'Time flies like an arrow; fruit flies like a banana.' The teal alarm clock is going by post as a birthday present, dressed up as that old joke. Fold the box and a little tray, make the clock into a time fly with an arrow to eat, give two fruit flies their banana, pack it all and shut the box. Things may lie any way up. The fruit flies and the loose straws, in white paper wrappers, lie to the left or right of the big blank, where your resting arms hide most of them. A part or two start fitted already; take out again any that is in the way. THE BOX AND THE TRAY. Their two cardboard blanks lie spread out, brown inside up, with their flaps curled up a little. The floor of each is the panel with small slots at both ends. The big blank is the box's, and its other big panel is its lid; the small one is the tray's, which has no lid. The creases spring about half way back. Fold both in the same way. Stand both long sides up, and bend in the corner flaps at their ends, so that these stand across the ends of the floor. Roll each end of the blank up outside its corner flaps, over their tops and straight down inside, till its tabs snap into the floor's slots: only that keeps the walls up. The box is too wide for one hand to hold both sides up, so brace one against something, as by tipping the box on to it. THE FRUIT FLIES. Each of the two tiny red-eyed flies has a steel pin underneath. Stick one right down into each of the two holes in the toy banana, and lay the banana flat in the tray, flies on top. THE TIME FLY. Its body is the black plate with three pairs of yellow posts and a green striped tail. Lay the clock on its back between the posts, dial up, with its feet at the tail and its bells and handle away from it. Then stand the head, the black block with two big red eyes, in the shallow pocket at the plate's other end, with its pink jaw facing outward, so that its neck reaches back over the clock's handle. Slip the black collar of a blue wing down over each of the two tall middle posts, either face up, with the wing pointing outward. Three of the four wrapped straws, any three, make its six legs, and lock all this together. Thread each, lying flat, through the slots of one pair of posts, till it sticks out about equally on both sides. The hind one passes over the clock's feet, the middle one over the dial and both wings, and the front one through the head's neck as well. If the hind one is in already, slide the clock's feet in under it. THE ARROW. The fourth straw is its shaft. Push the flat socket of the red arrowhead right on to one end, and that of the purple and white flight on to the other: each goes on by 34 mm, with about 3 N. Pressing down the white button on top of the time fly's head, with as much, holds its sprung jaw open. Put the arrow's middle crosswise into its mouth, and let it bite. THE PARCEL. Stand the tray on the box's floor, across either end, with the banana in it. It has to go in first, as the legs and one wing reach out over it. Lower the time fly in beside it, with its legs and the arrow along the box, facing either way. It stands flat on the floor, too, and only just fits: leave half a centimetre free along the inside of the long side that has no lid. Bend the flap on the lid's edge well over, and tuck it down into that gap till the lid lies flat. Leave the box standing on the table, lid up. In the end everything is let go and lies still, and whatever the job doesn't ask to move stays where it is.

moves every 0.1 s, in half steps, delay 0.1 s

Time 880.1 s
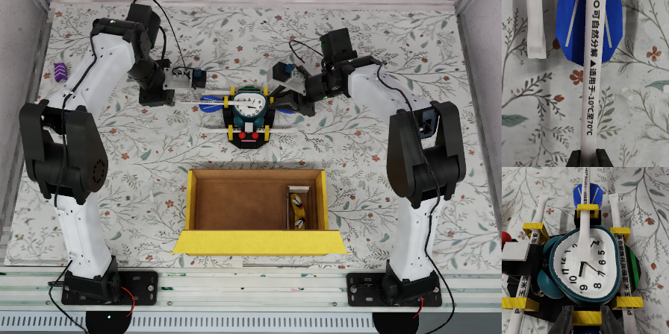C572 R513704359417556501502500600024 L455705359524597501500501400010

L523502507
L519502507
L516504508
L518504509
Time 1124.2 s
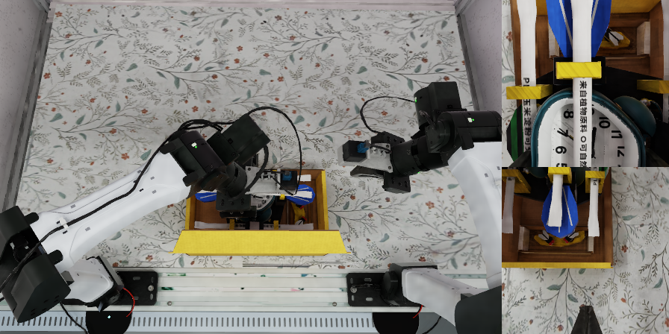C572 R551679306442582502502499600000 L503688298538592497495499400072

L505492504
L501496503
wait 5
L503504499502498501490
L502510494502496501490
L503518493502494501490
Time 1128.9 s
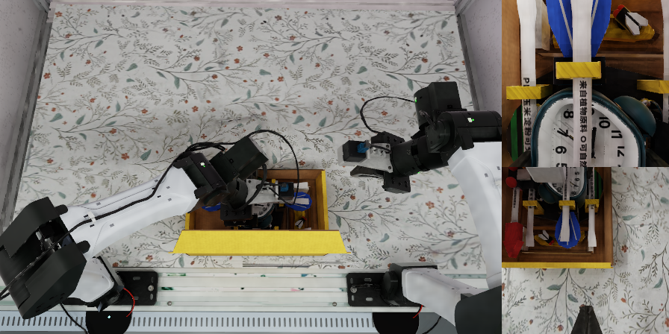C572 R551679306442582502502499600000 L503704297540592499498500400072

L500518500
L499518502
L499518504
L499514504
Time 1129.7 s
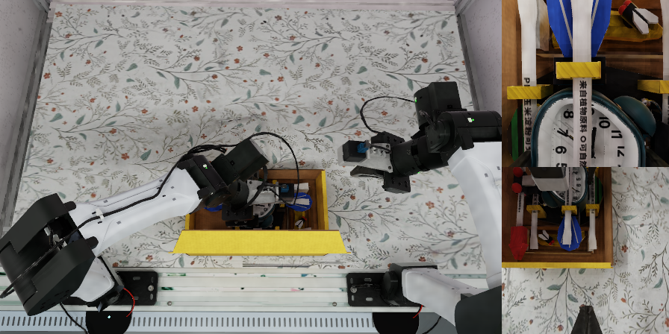C572 R551679306442582502502499600000 L504707298541591500498501400072

L496506499
L496506499
L496506499
L496506500
L496506500
L496506499
L496506499
L496506499
L496506499
L496506499
L497504497
L496502494
L497502492
L497500492
L494500493
L494500493
L496500494
L496500494
L496500494
L494500493
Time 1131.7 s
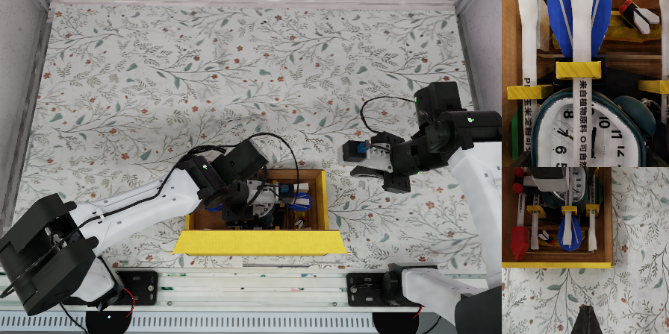C572 R551679306442582502502499600000 L504707298541591500498501400072

L494500493
L496500494
L496498494
L495498496
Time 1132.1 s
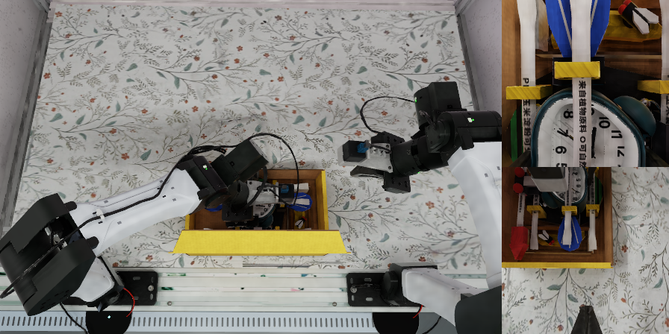C572 R551679306442582502502499600000 L504707298541591500498501400072

L495498496
L495498496
L495498496
L495498496
L495498496
L495498496
L495498496
L495498496
L495498496
L496498499
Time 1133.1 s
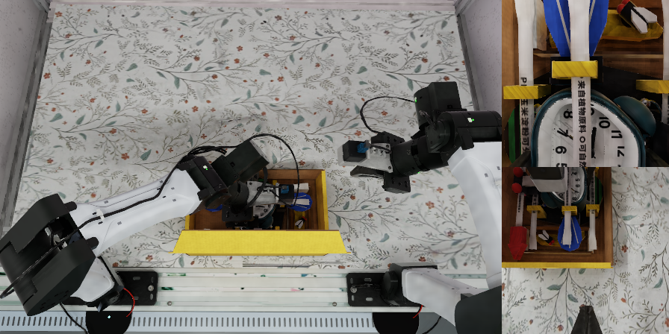C572 R551679306442582502502499600000 L504707297540591499498500400072

hold
hold
hold
L498496499501498498490
L498492499503498497490
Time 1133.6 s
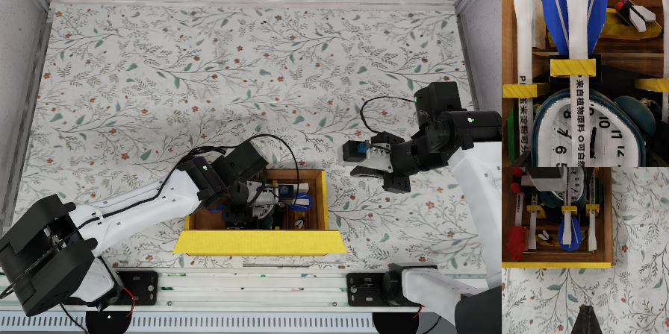C572 R551679306442582502502499600000 L504707297540592499498500400072

L499490497
L503486499
L506488502
L509488505502500494490
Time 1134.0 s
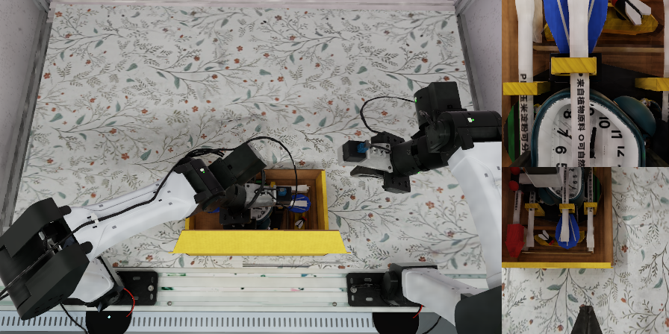C572 R551679306442582502502499600000 L502707296540592500498500400072

L509488505502500494490
L509488505503500493490
L509488505503500493490
L509488505502500494490
L512488507503500493490
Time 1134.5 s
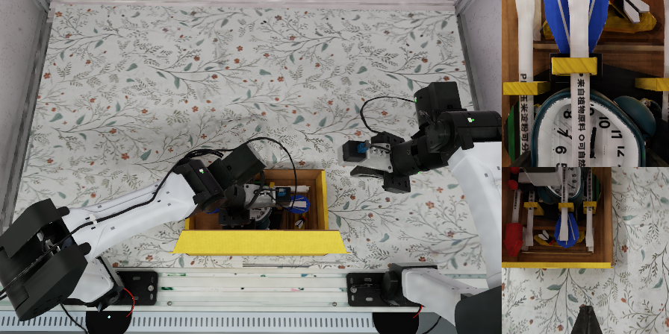C572 R551679306442582502502499600000 L502707296539592500498500400072

L512488509503500493490
L512488509502500494490
L512488507502500494490
L512488507503500493490
L512488509503500493490
L512488509503500493490
L512488507502500494490
L512488507503500493490
L512488507503500493490
L512488509503500493490
L512488509503500493490
L512488507503500493490
L512488507503500493490
L512488507502500494490
L512488509503500493490
L512488509503500493490
L512488507502500494490
L512488507503500493490
L512488509503500493490
L512488507502500494490
L512488507502500494490
L512488509503500493490
L512488509503500493490
L512488507503500493490
L512488507502500494490
L512488507503500493490
L512488509503500493490
L512488509502500494490
L512488509502500494490
L512488507503500493490
L512488507503500493490
L512488509503500493490
L512488509502500494490
L512488507502500494490
L512488507503500493490
L512488509503500493490
L512488509503500493490
L512488507502500494490
L512488507503500493490
L512488507503500493490
L512488507503500493490
L509494505502500494490
L505498504501500496490
L504502501501500498490
L500506500500500500490
L500504500
L502504501
L502504501
L502504501
L500504500
L502504501
L502504501
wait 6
L500504504
L500506506
L502506507
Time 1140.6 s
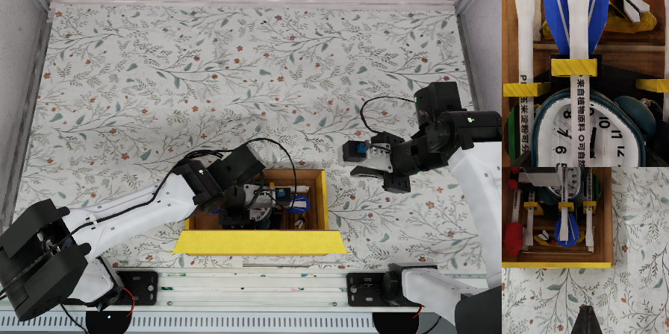C572 R551679306442582502502499600000 L502707296540592500499501400072

L503506510
L503508508
L503506508
L502506505
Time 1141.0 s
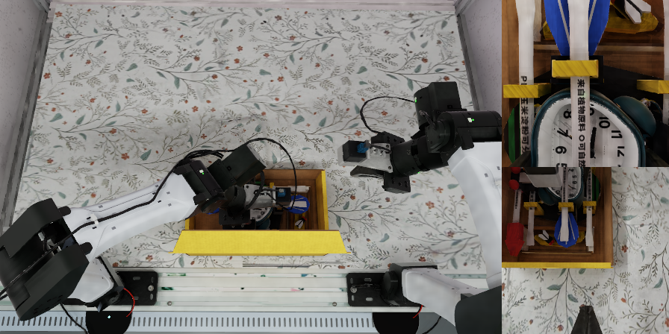C572 R551679306442582502502499600000 L502707296540592500499501400072

L502504505
L502504505
L502504505
L502504505
L502504505
L502502505
L502500505
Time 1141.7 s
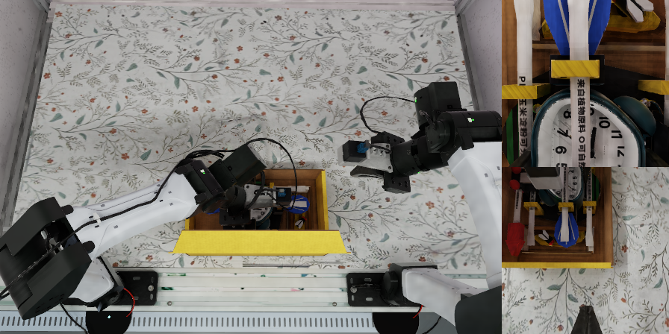C572 R551679306442582502502499600000 L502708296540592500499500400072

L502500505
L502500505
L502500505
L502500505
L500500504
hold
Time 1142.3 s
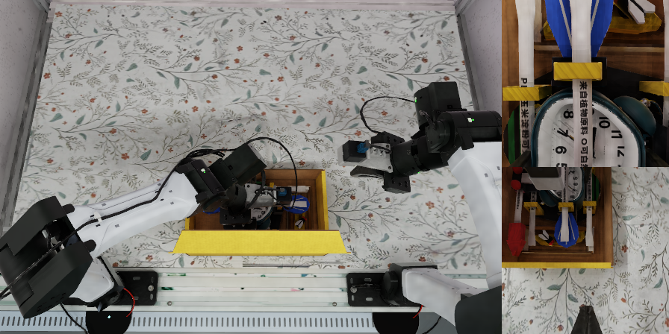C572 R551679306442582502502499600000 L503708296540592500498500400072

hold
hold
L499500502
L499500504
L500500504
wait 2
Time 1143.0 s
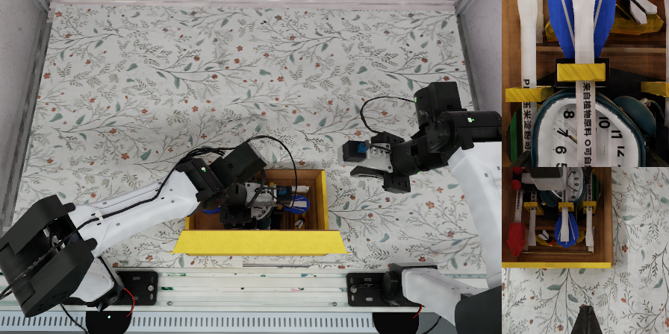C572 R551679306442582502502499600000 L503708297540592499498500400072

hold
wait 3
L497500501500500500514
L497500501500500500511
L498500499500500500507
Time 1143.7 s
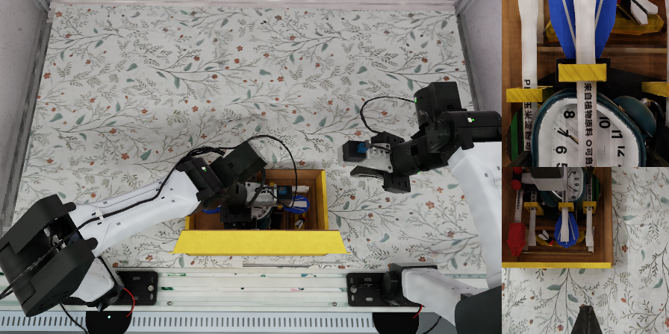C572 R551679306442582502502499600000 L503708297540592499498500400079

hold
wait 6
R526486499 L501486498503500497500
R553472496 L502472501505500493500
R556468498 L504468501507500492500
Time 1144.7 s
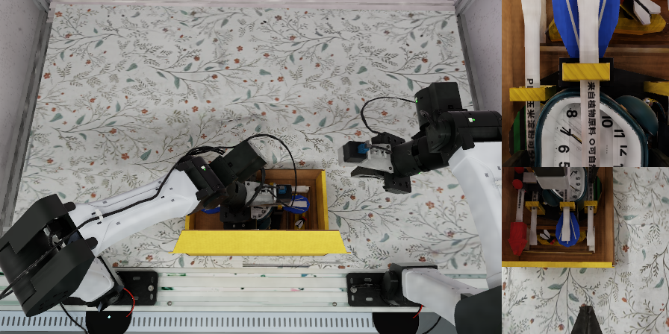C572 R552678306442582502502500600000 L503708297540592500498500400082

R563488496 L504460501509500488500
R566514491498492499500 L504456501509500488500
R576528490496492499500 L503456503509500488500
R554522493498492499500 L487442499507500492500
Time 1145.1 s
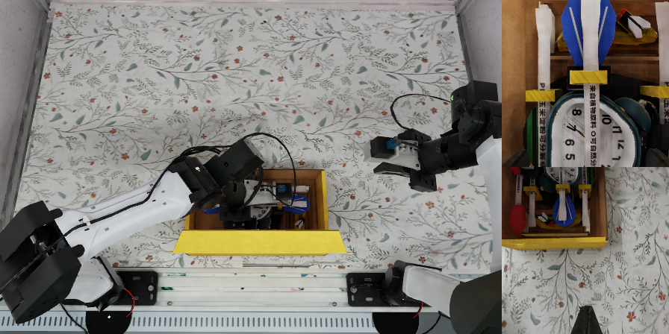C572 R563676307442581504505499600000 L504703298544590503498504400082

R528514489498490499500 L473428498505500493500
R507506488498490499500 L458414499
R502504488496492499500 L448408502
R502504490494496498500 L442422501
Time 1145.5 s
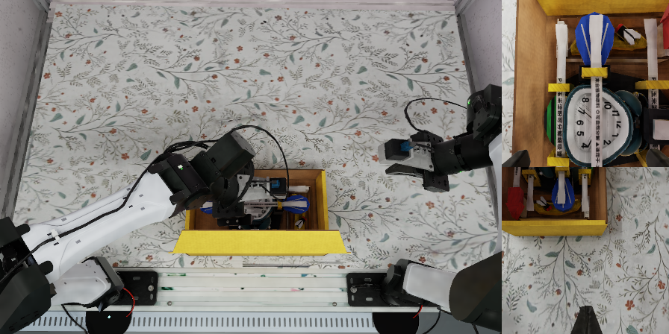C572 R568678307442581504503498600000 L501693299548588507499508400082

R504504491494496498500 L441442497494504504500
R504504491494498498500 L445460494493504506500
R504504491 L461476490494504504500
R504504491 L467478490495504502500
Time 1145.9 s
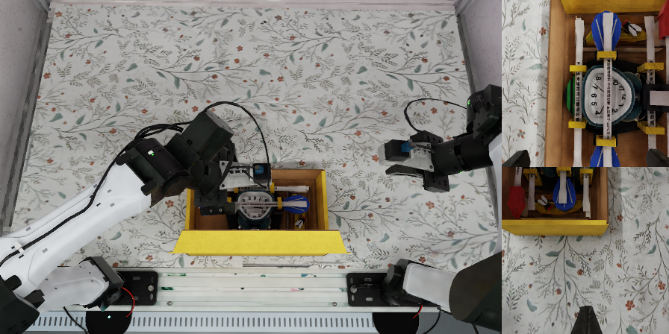C572 R568678307442581503502498600000 L494684302547588508500508400082

R504504491 L471476493496504500500
R504504491 L473472498
R503504493 L477472498
R502504494 L481474493
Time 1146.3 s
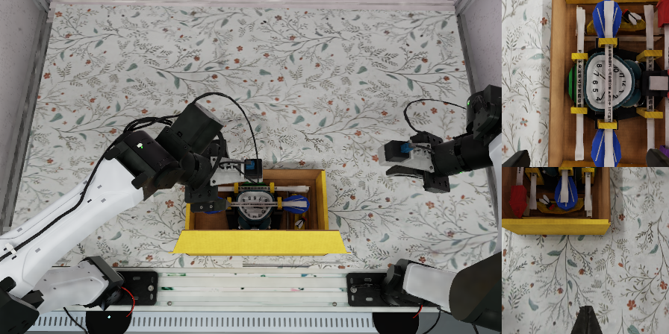C572 R568678306442582502502499600000 L490682303546589506500507400082

L481476493
L481476495
L481476495
L486478492
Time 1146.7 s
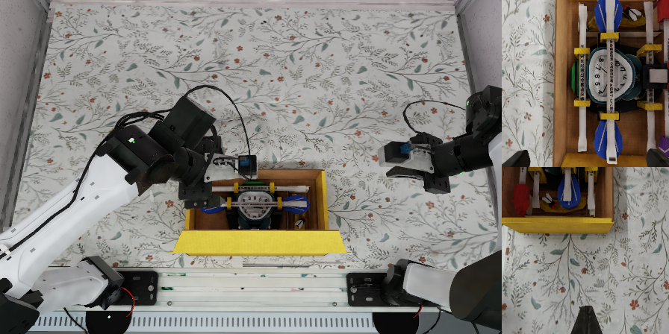C572 R568679306443582501501500600000 L487680304546589506499507400082

L491482490
L493484489
L495486490
L495486490
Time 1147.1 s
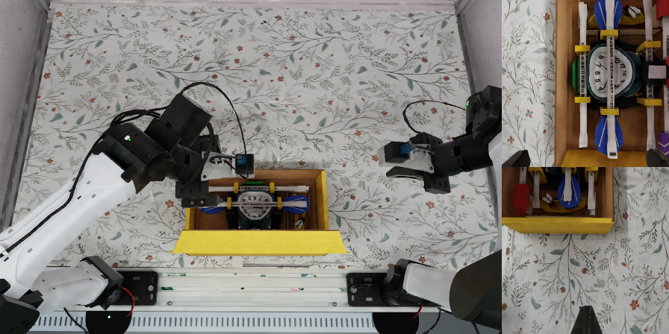C572 R568679306443582501501500600000 L486680304546589505499507400082

L497486492
L497486492
L497486492
L497486492
L497486492
L497486492
L498490493
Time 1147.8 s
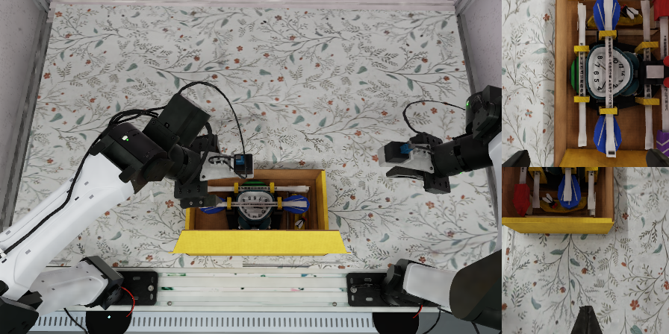C572 R568679306443582501501500600000 L486679304546589505499506400082

L500496496
hold
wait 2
R489470507517500500500 L498460499
R478440513532502501500 L498418499
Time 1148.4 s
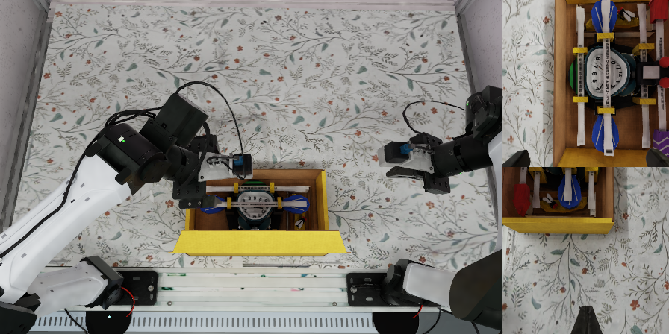C572 R568679306442582501501500600000 L486677303547588505498506400082

R467410513548502503500 L501386503504500501493
R458386516558502505500 L500388500504500506494
R454384508557502509500 L498436499507498515484
R454392502549502512500 L497476503511496521484
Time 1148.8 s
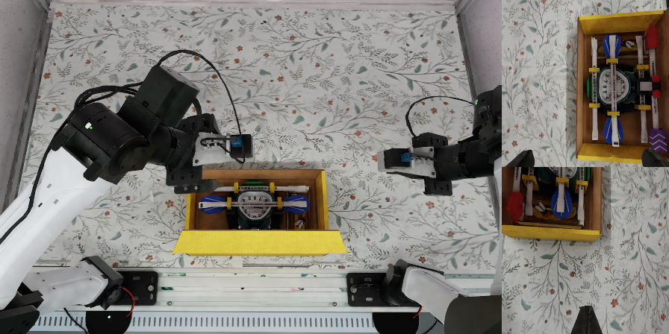C572 R564668305444581516500481598000 L488655305552584512499515401073

R458402497542502514500 L497502507514494525485
R458406486537502516500 L499508519519490522484
R458406476537500516500 L504506529525488520484
R455406466534498517500 L506506534528488517484
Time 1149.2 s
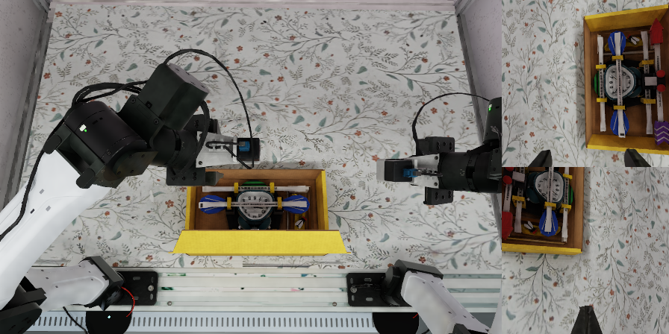C572 R559656302441575530501463593000 L488651305546587519496523403048

R465426474527498514500 L506504534524488511491
R460438465514498514500 L511502538527488508484
R455444455505498510500 L515502540529488509484
R448442444500498511500 L519504539533488510485
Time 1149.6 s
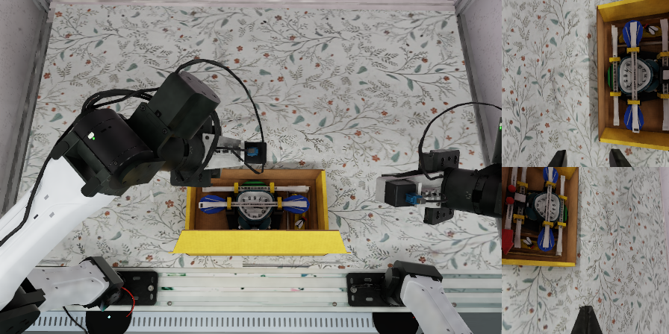C572 R553647295438569536500454589000 L489651307541587529496533406026

R466452459503504508500 L513506535525488507493
R471462457494508504500 L514522537525488507488
R468470454485510501500 L517534541525488507489
R458468441481508499500 L524542543527490508493
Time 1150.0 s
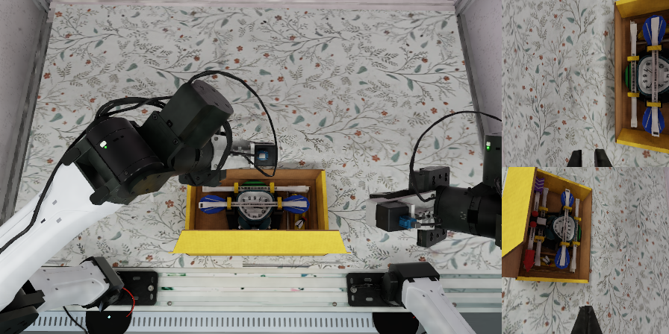C572 R547643287434568531498457590000 L491651310538584538496543410009

R476470463489514500500 L520526538523492502500
R488468463489522502500 L516510532518492498500
R491466460487524506500 L510502525513494499500
R483462438484516509500 L508502518511494500500
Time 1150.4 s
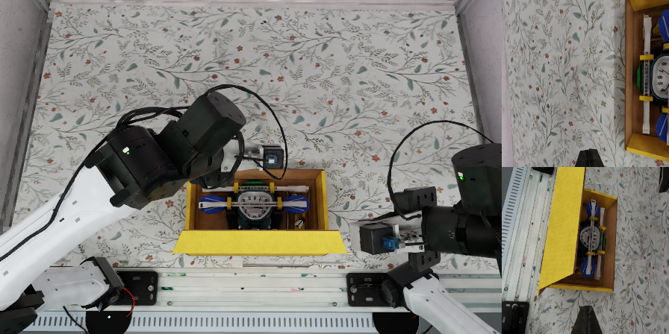C572 R541641275436574519493470595000 L493656313535582545496549413000

R492464459489518511500 L506506513508494501500
R491484469491522514500 L504508512506496500500
R483506470488524515500 L505508510506496500500
R477510466492516516500 L505508510506496502500
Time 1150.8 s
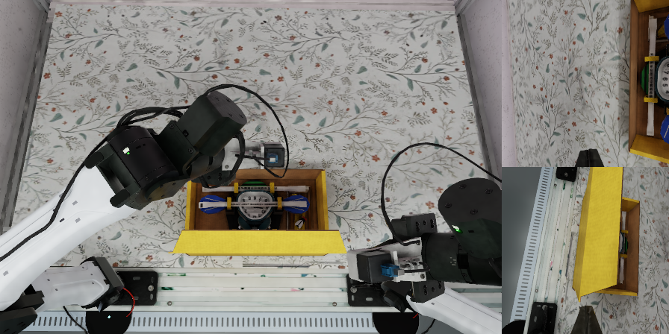C572 R540641264437577510491480598000 L493655313535581547497551414000

R472520496497524518500 L505508510506496502500
R464530527502530522500 L503508510506496502500
R461530535504528523500 L505508510506496502500
R463528531505518526500 L505508510506496502500
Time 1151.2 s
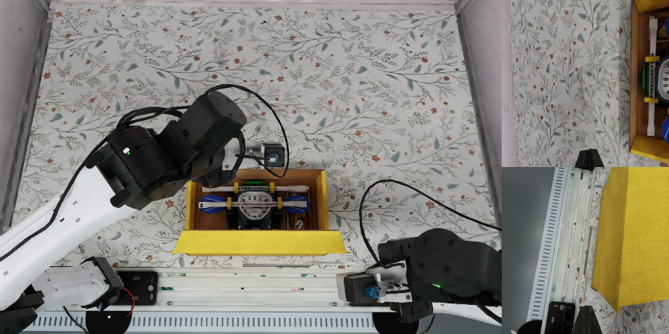C572 R539653258441580507492486599000 L493655314535581547497551414000

R463526524508512529500 L505508510506496502500
R466524532508508529500 L505508510504496501500
R469516542509506527500 L505508510504496501500
R466488562509504527500 L503508508
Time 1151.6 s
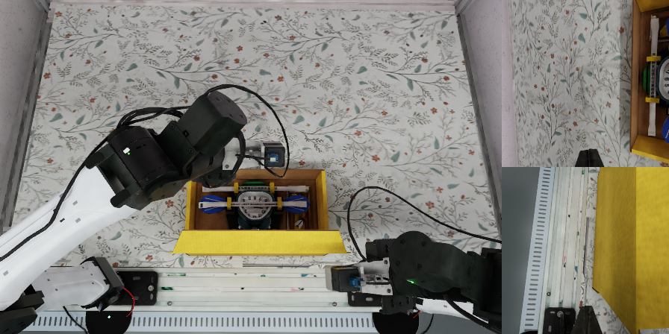C572 R539665261441580510499486599000 L493655314535581547497551414000

R464470566510494525500 L503510508
R464462568509486521500 L503510508
R462464567507480515500 L503510508
R465460542511478517500 L503510508
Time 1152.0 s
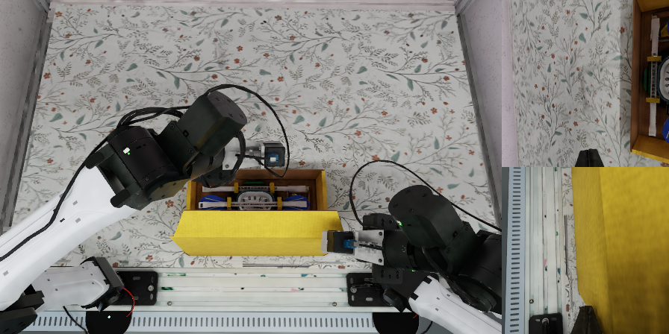C572 R539667272442580513508490599000 L493655314535581547497551414000

R470462540513480516500 L503510508
R477466538514484514500 L504508506
R480468546513490511500 L503506503
R481472540513492511500 L503506503
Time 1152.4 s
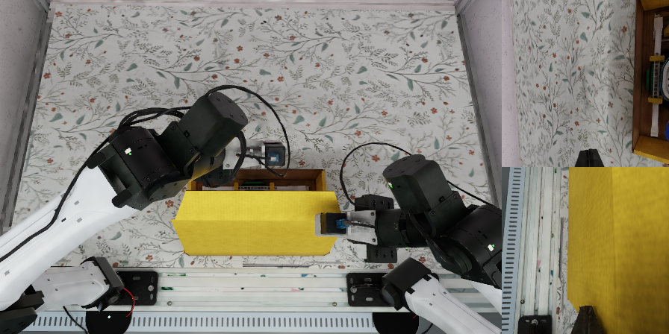C572 R537667277441581508503492600000 L493655314534581548498552415000

R481472533513492511500 L503508503
R484470532515494512500 L504508501
R483470534513496511500 L504508501
R482472536513498511500 L503508503
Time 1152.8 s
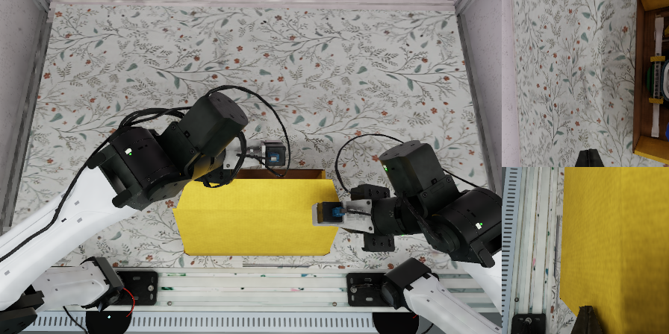C572 R537668281443582506501494600000 L494655314534580549498553415000

R482472536513498511500 L501508503
R484472537513498511500 L501508503
R484472537513498511500 L501508503
R484470532515498512500 L501508503
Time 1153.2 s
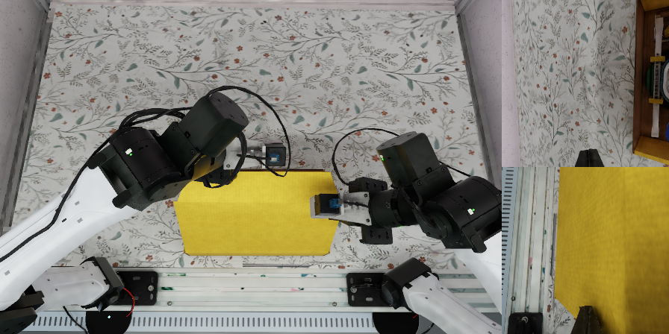C572 R537669284444583504501495600000 L494655314534580549498553415000

R484468526517498513500 L501508503
R483466521517498513500 L501506503
R483466521517498513500 L501504503
R483466521517498513500
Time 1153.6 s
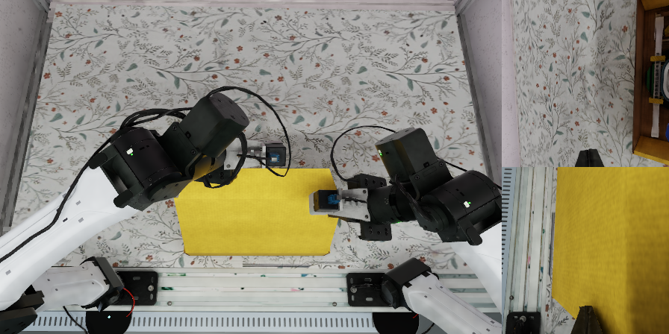C572 R536669285444583504500496600000 L494656315534580549498553415000

R484468520517498513500
R484468520517498513500
R484468520517498513500
R483470521515498512500
R484470520515498512500
R485472518513500511500
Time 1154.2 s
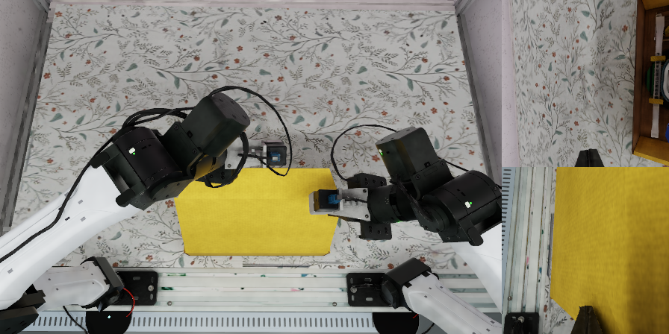C572 R536669285444583504500495600000 L494656315533581549498552415000

R488476515511500511500
R487476517511500511500
R487478517511500511500
R488478515511500511500
R488478515509500510500
R488480515509500510500
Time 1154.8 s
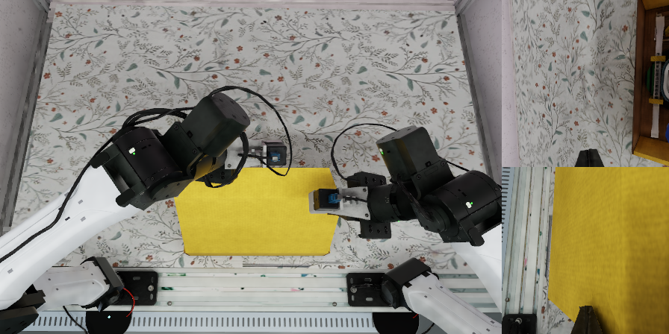C572 R536668286443582505500493600000 L494656315533581549498552415000

R488480515509500510500
R488478515509500510500
R488480515510500508500
R489480513510500508500
R491478514510500508500
R490478515510500508500
R488480515510500508500
R489480513510500508500
R491480514510500508500
R491480514510500508500
R491480514510500508500
R489480513510500508500
R489480513510500508500
R491480514510500508500
R491482514508500507500
R491482514508500507500
R489480513510500508500
R491480514510500508500
R491480514510500508500
R491480514510500508500
R491480514510500508500
R491480514510500508500
R489480513510500508500
R489480513510500508500
R491482514508500507500
R491482514508500507500
R489480513510500508500
R491480514510500508500
R491480514510500508500
R491480514510500508500
R491480514510500508500
R491480514510500508500
R491480514510500508500
R491480514510500508500
R489482513508500507500
R491482514508500507500
R492486510506500507500
R493490506504500506500
R494492504
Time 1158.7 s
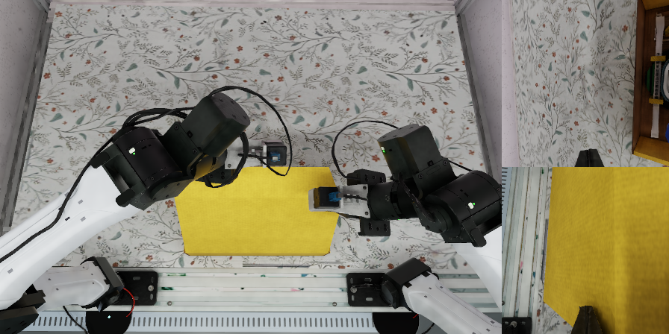C572 R535666287442581507500491600000 L494656315533581549498552415000

R496492505
R496494505
R496494505
R496494505
R497494503 L502502490
R497494503 L503506482
R497494503 L502508477
R497494503 L496508481
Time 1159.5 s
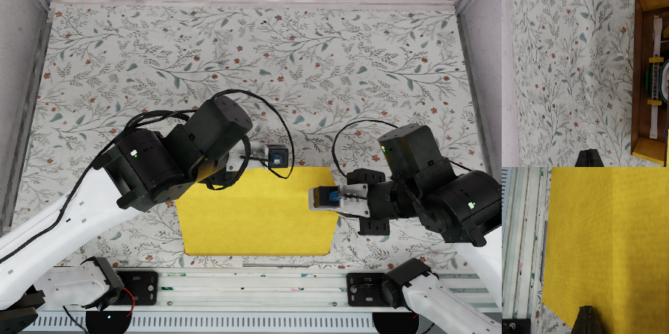C572 R535666287441580508500490600000 L495656314534581549497552415000

R497494503 L491508484
R499496504 L490506481
R499494504 L490506477
R499496504 L490506475
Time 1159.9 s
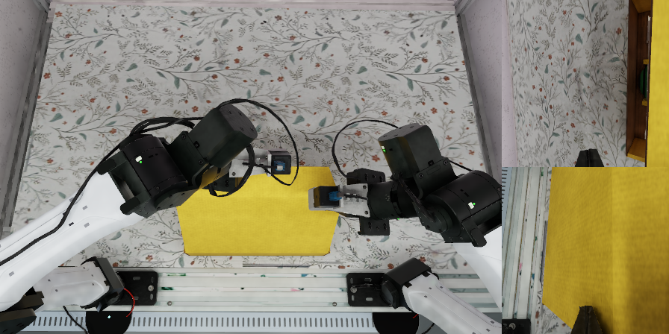C572 R535666287441580508500490600000 L495657311533581548497552415000

R497496501 L490504481
R497496501 L490502488
R497496501 L489502494
R497496501 L489502494
